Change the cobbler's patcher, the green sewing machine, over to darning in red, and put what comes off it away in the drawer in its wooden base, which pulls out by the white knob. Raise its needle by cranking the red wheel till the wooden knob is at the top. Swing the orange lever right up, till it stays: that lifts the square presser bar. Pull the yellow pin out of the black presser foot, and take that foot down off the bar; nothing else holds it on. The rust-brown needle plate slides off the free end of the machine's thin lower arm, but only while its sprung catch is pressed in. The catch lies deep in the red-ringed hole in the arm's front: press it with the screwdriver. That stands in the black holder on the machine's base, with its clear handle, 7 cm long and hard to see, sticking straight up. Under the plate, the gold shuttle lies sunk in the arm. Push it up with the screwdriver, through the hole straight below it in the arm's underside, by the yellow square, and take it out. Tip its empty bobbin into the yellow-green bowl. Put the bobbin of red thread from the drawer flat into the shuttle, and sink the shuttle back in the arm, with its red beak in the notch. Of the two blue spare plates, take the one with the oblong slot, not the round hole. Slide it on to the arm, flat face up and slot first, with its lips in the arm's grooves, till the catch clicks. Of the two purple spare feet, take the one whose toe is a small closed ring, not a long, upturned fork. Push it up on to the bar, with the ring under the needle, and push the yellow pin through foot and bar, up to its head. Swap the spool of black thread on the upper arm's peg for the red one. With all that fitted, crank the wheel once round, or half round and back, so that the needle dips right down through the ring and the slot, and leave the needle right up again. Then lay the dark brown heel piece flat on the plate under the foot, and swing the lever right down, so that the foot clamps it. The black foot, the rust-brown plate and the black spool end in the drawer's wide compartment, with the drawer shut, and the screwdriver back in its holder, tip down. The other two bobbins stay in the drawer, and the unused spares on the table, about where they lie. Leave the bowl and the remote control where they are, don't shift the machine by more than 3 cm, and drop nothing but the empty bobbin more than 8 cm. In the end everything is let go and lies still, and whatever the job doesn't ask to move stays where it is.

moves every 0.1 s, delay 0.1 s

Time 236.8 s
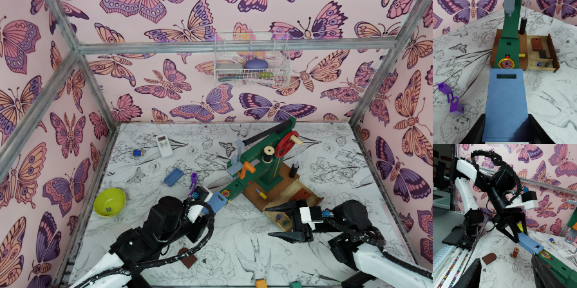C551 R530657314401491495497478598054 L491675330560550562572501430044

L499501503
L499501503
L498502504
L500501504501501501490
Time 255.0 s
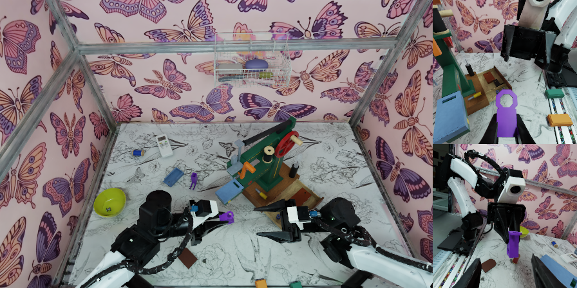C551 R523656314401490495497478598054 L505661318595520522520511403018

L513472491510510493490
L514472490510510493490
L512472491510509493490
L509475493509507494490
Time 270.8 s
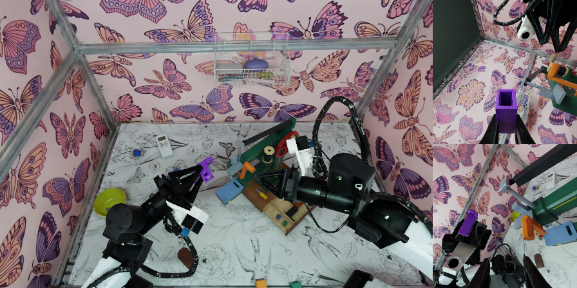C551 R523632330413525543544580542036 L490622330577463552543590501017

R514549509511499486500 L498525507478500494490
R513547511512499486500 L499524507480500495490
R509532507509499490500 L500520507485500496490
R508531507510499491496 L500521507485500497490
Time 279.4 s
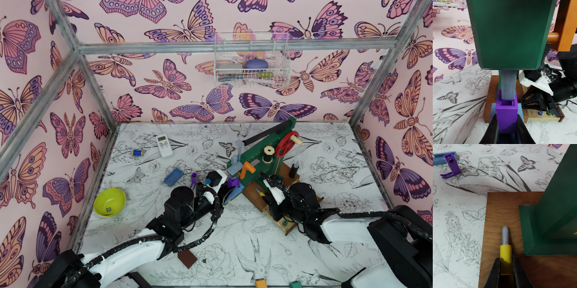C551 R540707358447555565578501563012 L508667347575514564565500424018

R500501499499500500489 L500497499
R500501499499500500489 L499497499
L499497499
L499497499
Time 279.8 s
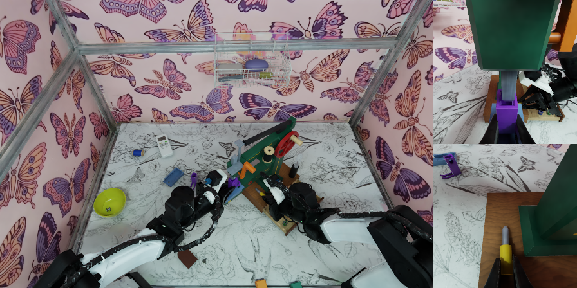C551 R540706358447555565578501562012 L509667347575514565565500424018

L499497499
L500497499
L500497499
L500497499
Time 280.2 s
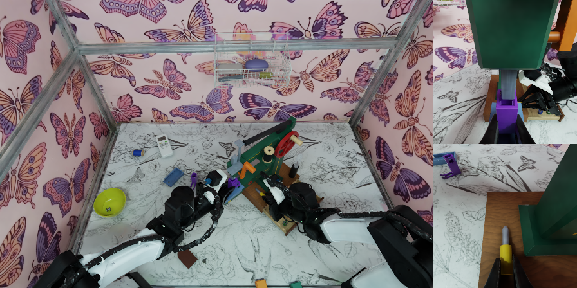C551 R540707358447555565578502562012 L508667347575515565565500424018

L500497500
L500497500
L500498500
L500498500
L500498500
L500498500
L500498500
L500498500
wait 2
L500497500
L500496500
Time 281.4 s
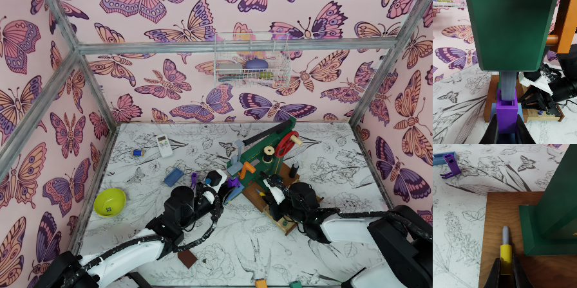C551 R540707358447555565578502562012 L508667347575514565565500424018

L500496500
L500496500
L501496500500500499490
L501496500
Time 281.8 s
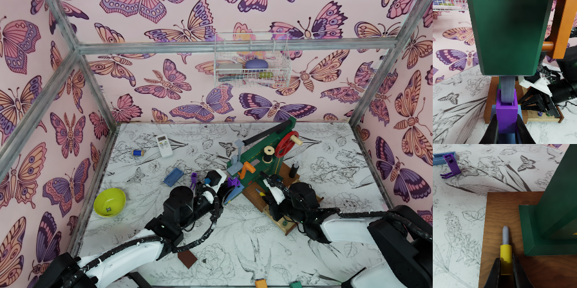C551 R540707358447555565578502562012 L508666347575513565565500424018

L501493500
L501489500
L501486501
L501482501
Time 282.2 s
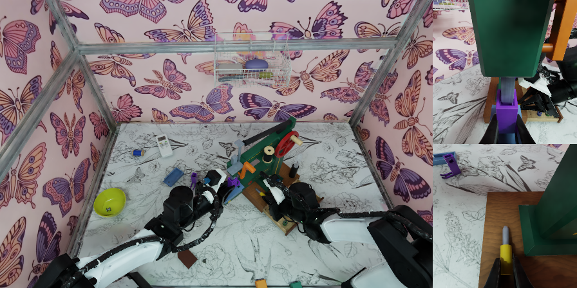C551 R540707358447555565578502562012 L508666347575513565565500424018

L501483501
L501484501
L501484501503500498490
L501484501503500498490
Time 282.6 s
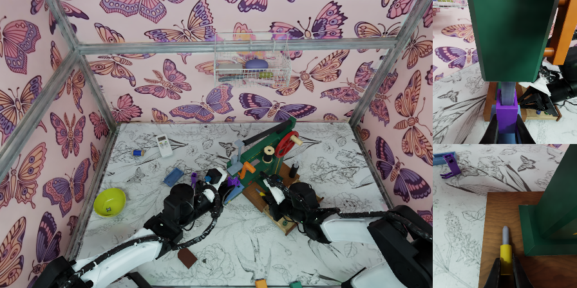C551 R540707358447555565578502562012 L508665347575516564565499424018

L501484501503500498490
L501484501503500498490
L501486501503500498490
L501497500
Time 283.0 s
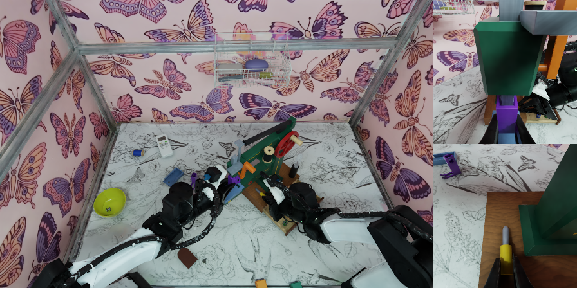C551 R540707358447555564578502562012 L508662347575514565565499424018

hold
hold
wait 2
R506489493
R513478487 L500499500
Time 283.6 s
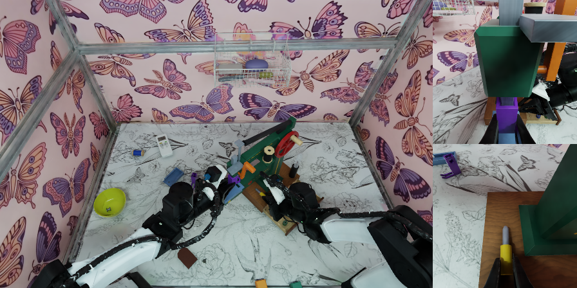C551 R540707357447556564578502562012 L508662347575514565566499424018

R518469479500501501490
R521471474498501501490
R517492477495501499490
R511501477488501504490
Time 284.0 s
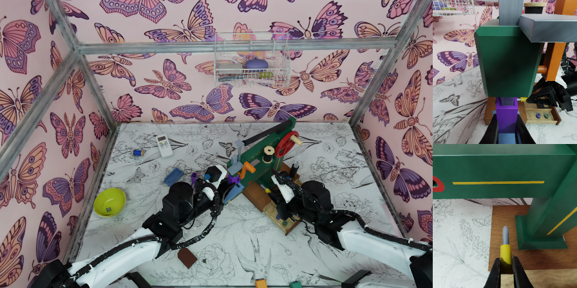C551 R544692353445550567578502563012 L508662347575514565566499424018

R506502477483501509490
R502495478481501514490
R498486480483501517490
R494485485485501517490
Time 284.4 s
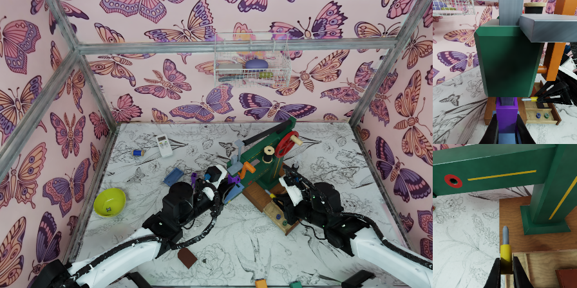C551 R546690347442553562578514561012 L508662347575514565566499424018

R492484488488501516490
R491480490489502517490
R491478491489502519490
R491476492489502519490
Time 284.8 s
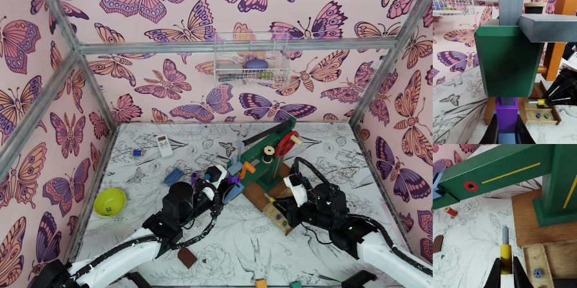C551 R544687342435552555575534557012 L508662347575514565566499424018

R490476493490502519490
R490477493490501518490
R489477493491501517490
R488476493490501518490
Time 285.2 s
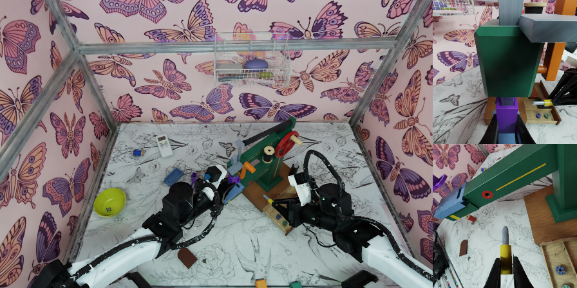C551 R542682338427546551568555549012 L508662347575514565566499424018

R488474493490501520490
R488475494491500519490
R488475495493500518490
R487476495493499519490
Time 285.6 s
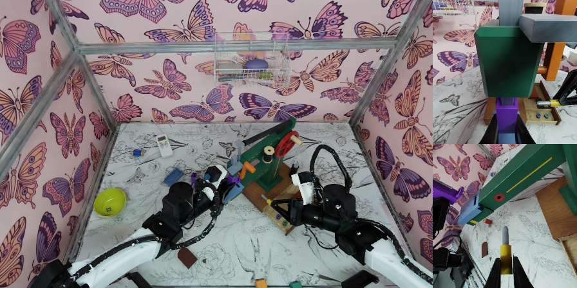C551 R540678336421540547559571539012 L508661347575514565566499424018

R486475495492500519490
R487477495493499519490
R488480494493499518490
R489482495492499518490
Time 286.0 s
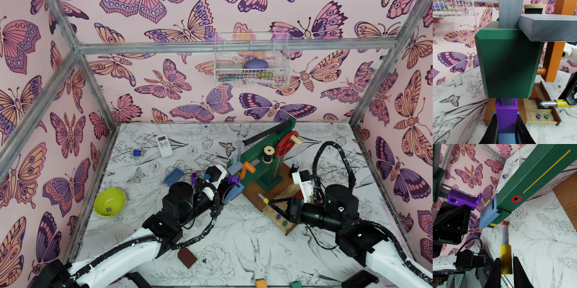C551 R536672334416531544547583531012 L508661347575513565566500424018

R488482495492499518490
R488482495492499517490
R489482496492499517490
R489483497492500517490
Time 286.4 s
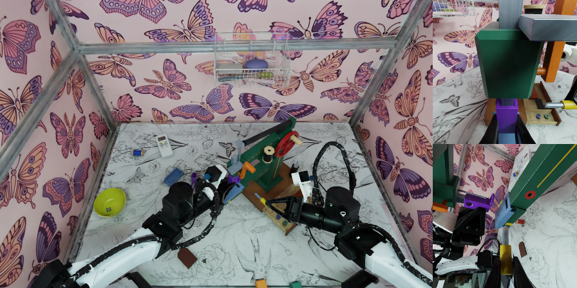C551 R533668332412523541533592521012 L508661347575513565566500424018

R489484498492500517490
R488485498491500517490
R489484500491500518490
R490483501491501517490
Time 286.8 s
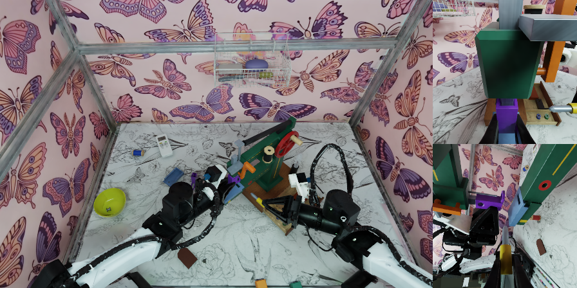C551 R530665330409515538521597511012 L508661347575513565566500424018

R491484502492501517490
R491483503492502518490
R491484505491503518490
R492484506492504518490
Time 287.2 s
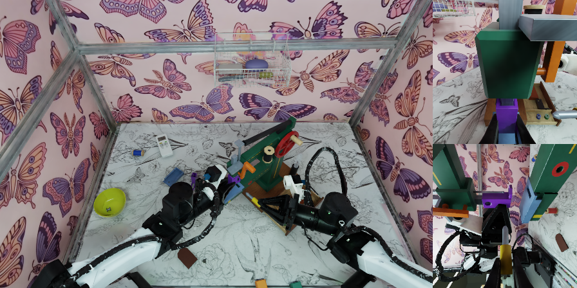C551 R526662329406506535505600497012 L508661347575513565566500424018

R493482507493505517490
R494484510495505516490
R494485512497505514490
R495487512498505512490
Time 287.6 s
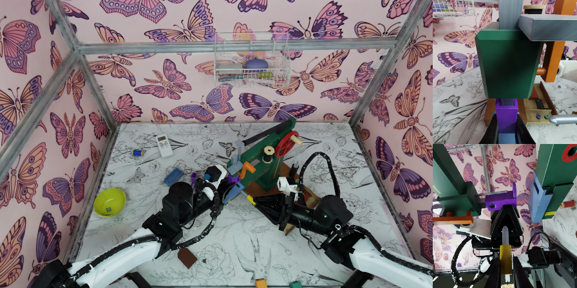C551 R522660330407498536493599486012 L508661347575513565566500424018

R496487511501505509490
R496486510503505507490
R496486511505504506490
R495486512505504505490
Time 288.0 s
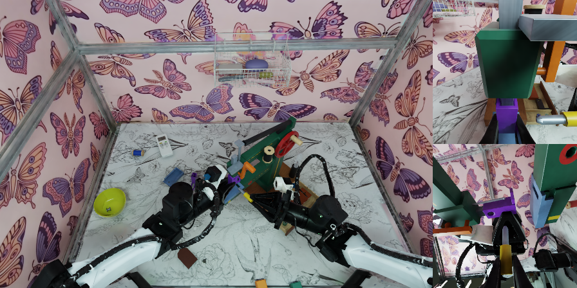C551 R521661332407496537488597481012 L508661347575513565566500424018

R496483512506504505490
R498481509507504505490
R499482507507503505490
R500484506506503505490
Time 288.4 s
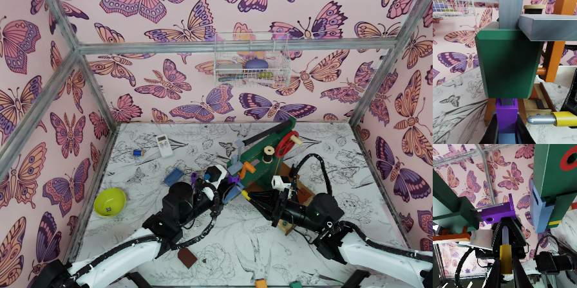C551 R519661333408496538488597480012 L508661347575513565566500424018

R500485505506503504490
R500485505506503504490
R500486505506503504490
R500490503505502503490
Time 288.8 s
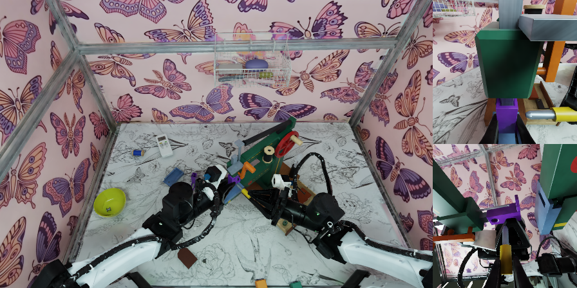C551 R519660334408494539486597481012 L508661347575513565566500424018

R500494501503501502490
R500497500
hold
hold
